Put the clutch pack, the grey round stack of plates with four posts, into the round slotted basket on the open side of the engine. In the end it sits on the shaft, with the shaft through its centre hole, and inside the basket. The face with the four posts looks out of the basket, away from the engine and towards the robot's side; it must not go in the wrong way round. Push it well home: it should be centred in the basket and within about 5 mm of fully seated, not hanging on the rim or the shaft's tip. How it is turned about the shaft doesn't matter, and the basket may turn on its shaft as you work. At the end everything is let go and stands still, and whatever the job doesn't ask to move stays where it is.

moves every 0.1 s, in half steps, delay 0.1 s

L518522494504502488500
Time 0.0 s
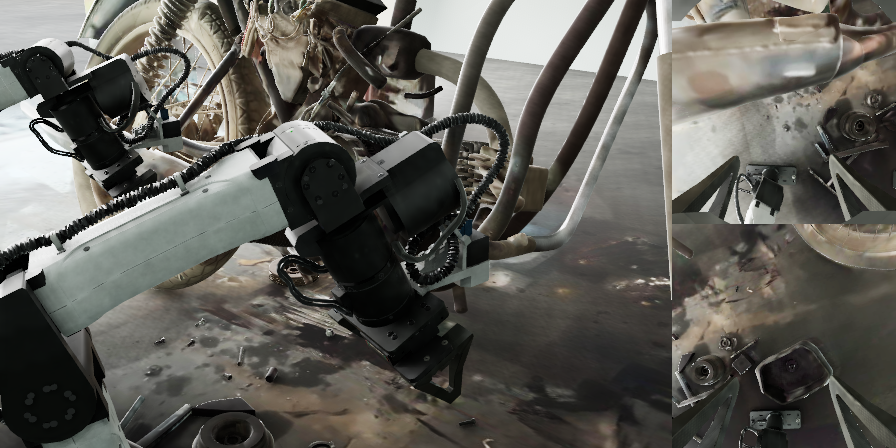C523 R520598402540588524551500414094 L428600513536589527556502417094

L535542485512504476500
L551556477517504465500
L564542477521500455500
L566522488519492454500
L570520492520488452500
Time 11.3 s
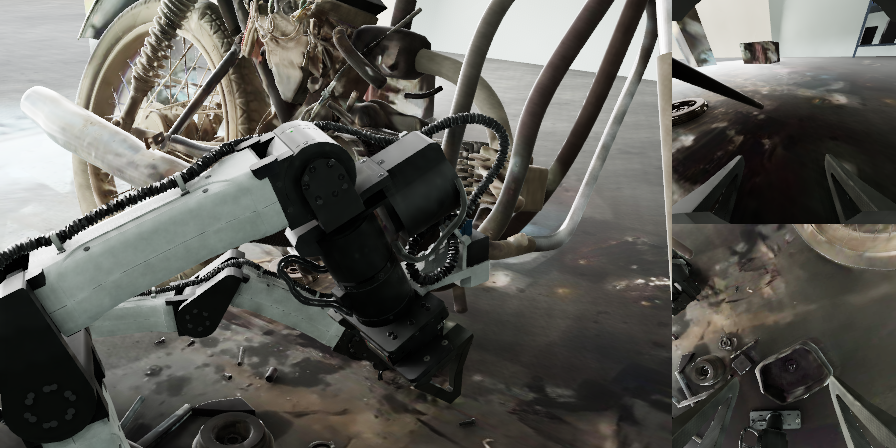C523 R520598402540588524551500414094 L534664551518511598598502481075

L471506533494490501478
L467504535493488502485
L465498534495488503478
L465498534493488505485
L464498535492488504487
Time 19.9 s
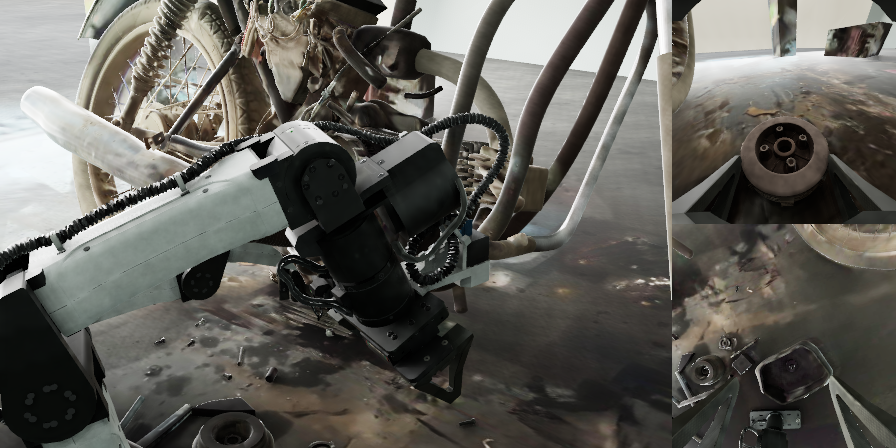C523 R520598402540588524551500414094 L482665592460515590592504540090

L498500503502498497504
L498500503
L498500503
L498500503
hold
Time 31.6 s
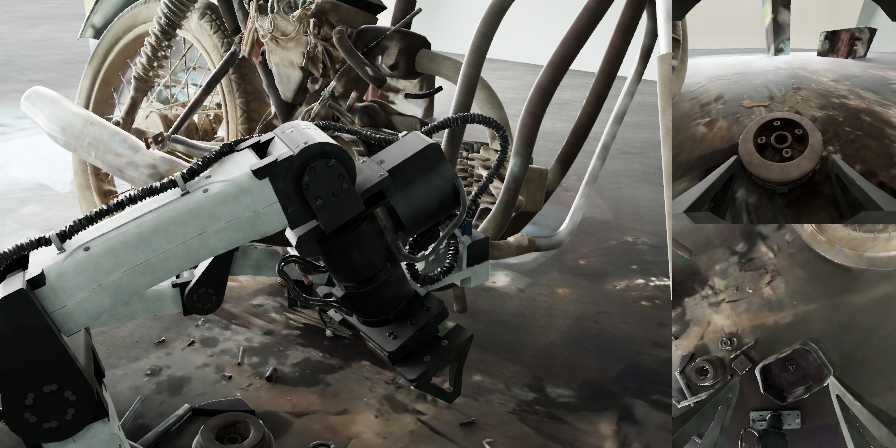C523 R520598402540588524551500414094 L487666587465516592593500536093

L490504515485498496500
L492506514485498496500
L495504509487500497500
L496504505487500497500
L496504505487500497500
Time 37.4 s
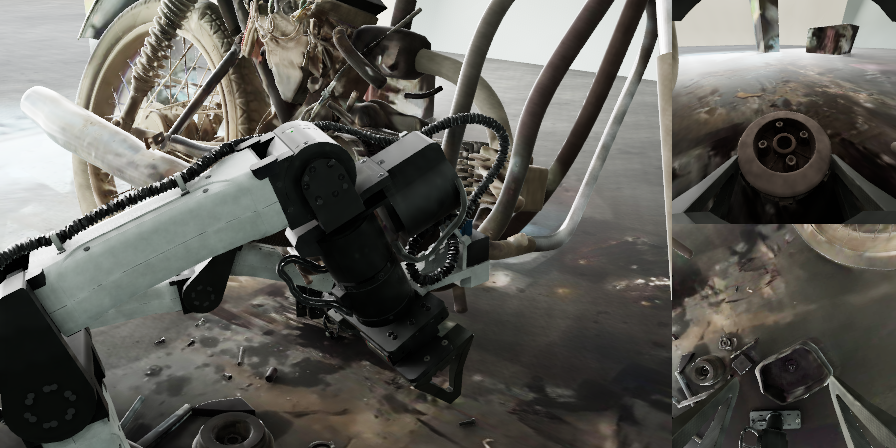C523 R520598402540588524551500414094 L494666577473518595596501527093

L502480494515502507490
L501482496513502506490
L501484498510500503490
L500486500508500503490
L499486504509500502490
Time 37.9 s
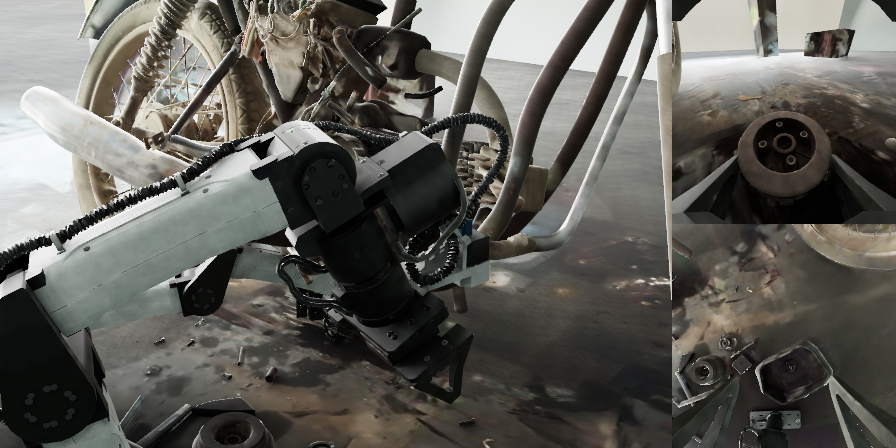C523 R520598402540588524551500414094 L494666575474515595596502526093

L499486504509500502490
L499486504507500501490
L499488504507500501490
L499488504507500501490
L498488503
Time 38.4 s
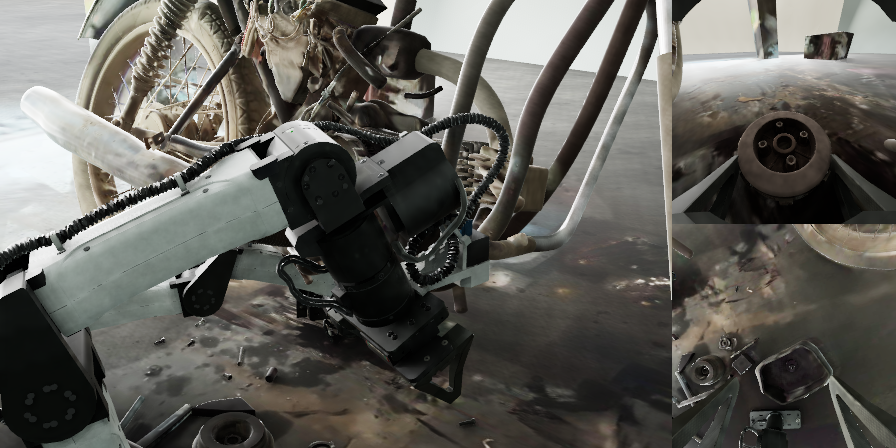C523 R520598402540588524551500414094 L494665575474511596596501526093

L498490503
L498492503
L498492503
L498492503
L499492502
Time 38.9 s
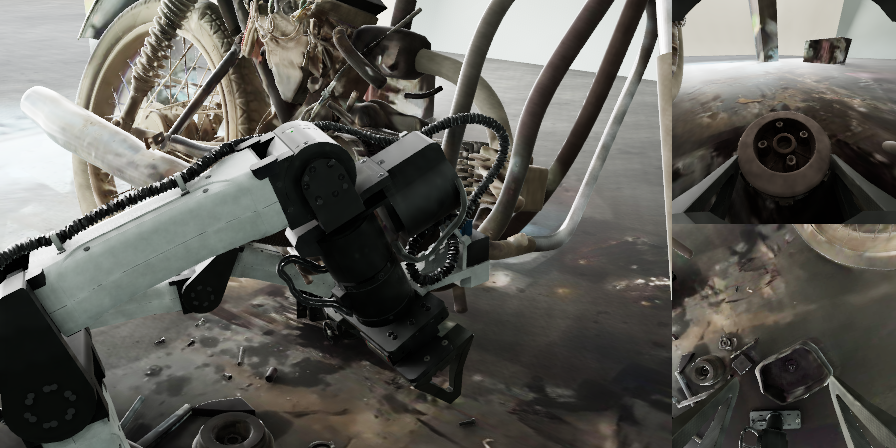C523 R520598402540588524551500414094 L494665575474511596597501526093

L500492500
L500494500
L500494500
L500494500
L500496500
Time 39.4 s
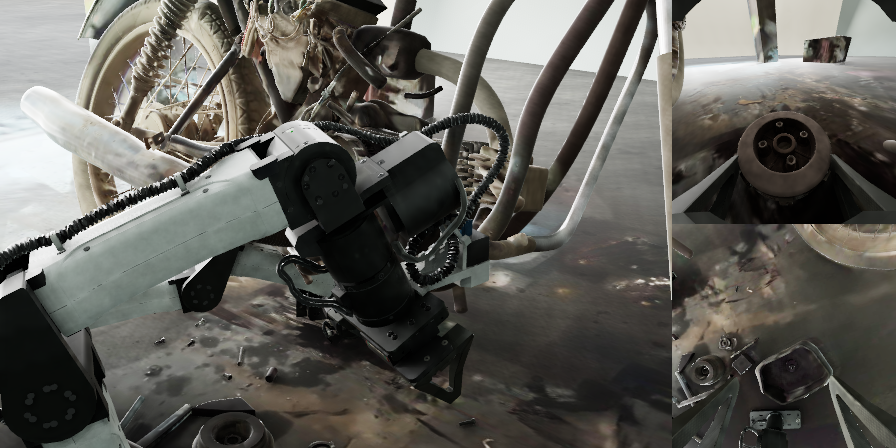C523 R520598402540588524551500414094 L494665575474511596597503526093

L504496495
L507496488498502499490
L512496482499504502490
L516496477
L525498469500508497490
L531500464500510497490
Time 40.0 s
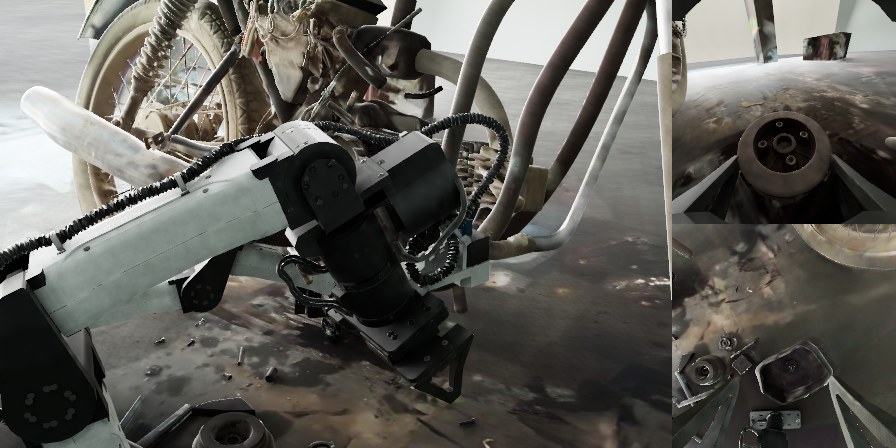C523 R520598402540588524551500414094 L494663574474511596596508525093

L537504460500510497490
L541502461500512497490
L542500467501510496490
L546500465500512497490
L556502462497514498490
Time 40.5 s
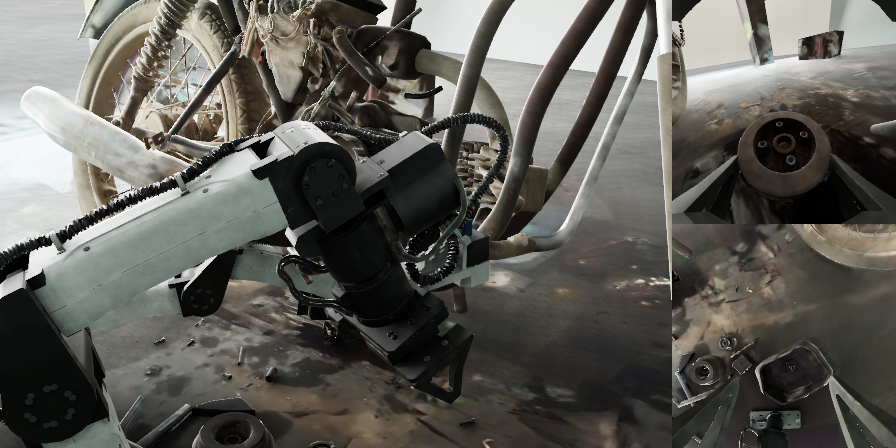C523 R520598402540588524551500414094 L497664571477512597597511522093

L562500457497516500490
L569498455496518505490
L573494450500520510490
L577490449500522516490
L576486446501524521490
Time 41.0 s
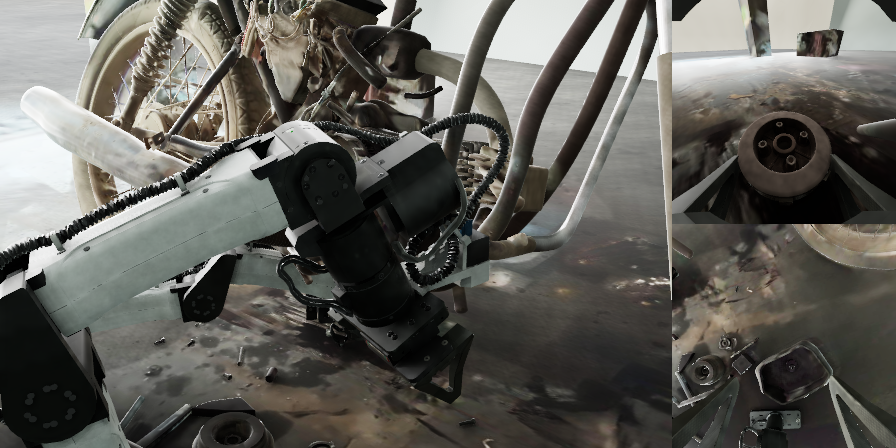C523 R520598402540588524551500414094 L501666572480516597598499521093

L579484443500526528490
L500500500500500500490
L500500500500500500490
L500500490
L502502491
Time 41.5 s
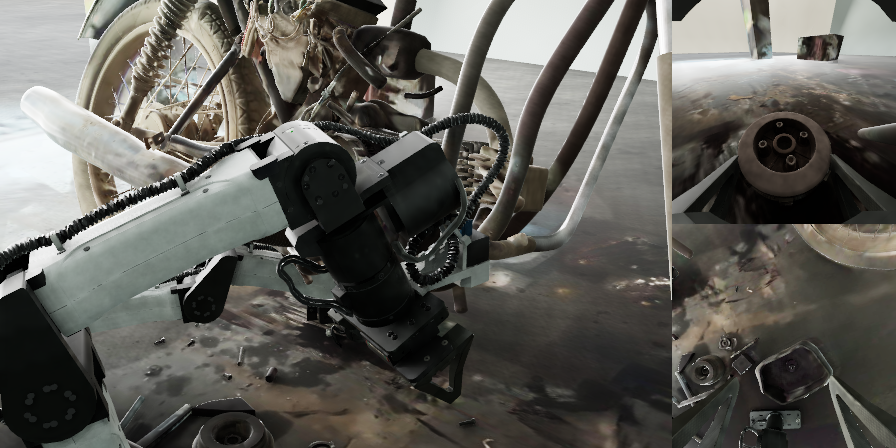C523 R520598402540588524551500414094 L500665573478513597598503522093

L502504494
L508508496496502492490
L512510497497502490490
L512508497497502490490
L512510497499502489490
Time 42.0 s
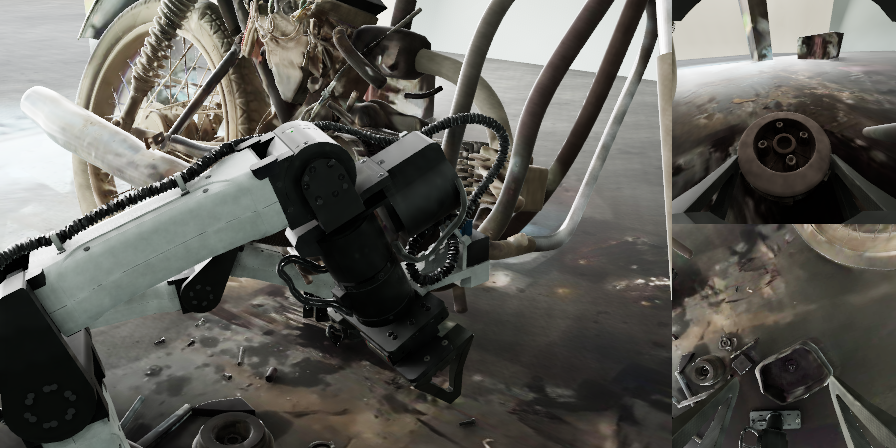C523 R520598402540588524551500414094 L499665572478512597597505522093

L511510496497502488490
L508508496497502490490
L507508495495502493490
L507506495495502496490
L505504497495502496490
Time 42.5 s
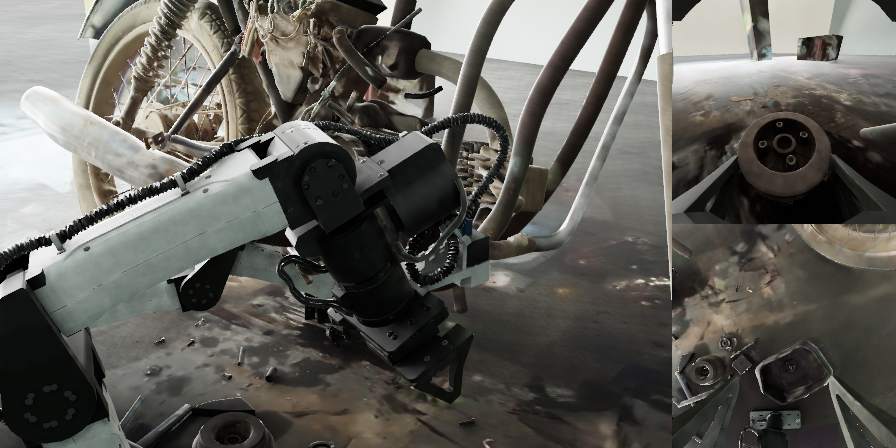C523 R520598402540588524551500414094 L499665573478512597598502522093

L505504497
L504504498
L502502497
hold
hold
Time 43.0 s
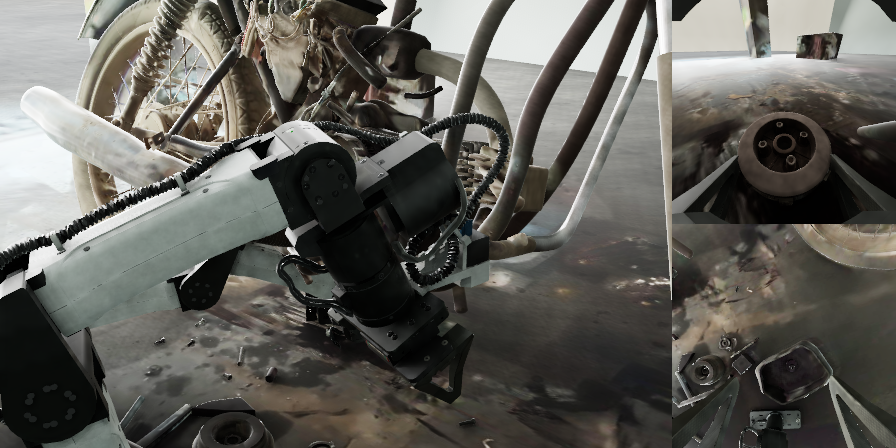C523 R520598402540588524551500414094 L500666572479514597598500521092

hold
hold
hold
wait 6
L494498495503500502490
L491496493506498505490
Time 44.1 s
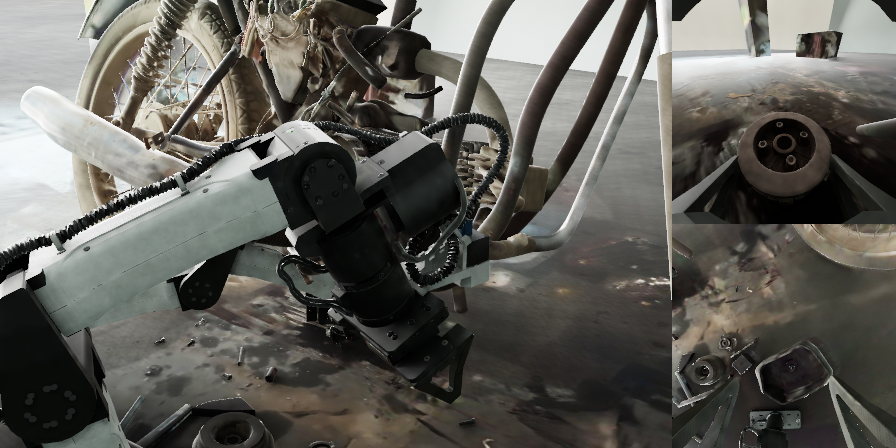C523 R520598402540588524551500414094 L500666572480515597598501521092

L489496491506498505490
L490494490507498508490
L490492487510500510490
L495490483511500512490
L500492484513502510490
